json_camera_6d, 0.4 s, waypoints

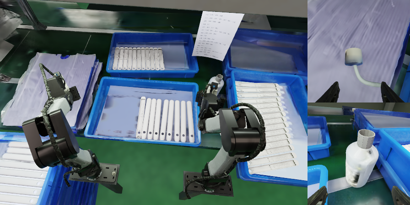R 299 -44 909, 40 -58 71, 92 27 -29, 93. L -427 -44 883, -32 -21 93, 91 -34 23, 62. Camera 874, 2 -53 -85
{"right": {"position": [0.299, -0.044, 0.909], "rotation": [0.027, -0.769, -0.639, 0.918, 0.272, -0.289], "gripper": 0.093}, "left": {"position": [-0.427, -0.044, 0.883], "rotation": [-0.269, -0.916, -0.298, 0.909, -0.343, 0.235], "gripper": 0.062}}

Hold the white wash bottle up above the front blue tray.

{"right": {"position": [0.299, -0.048, 0.897], "rotation": [0.061, -0.626, -0.777, 0.894, 0.381, -0.237], "gripper": 0.093}, "left": {"position": [-0.432, -0.046, 0.882], "rotation": [-0.274, -0.908, -0.318, 0.902, -0.357, 0.242], "gripper": 0.062}}
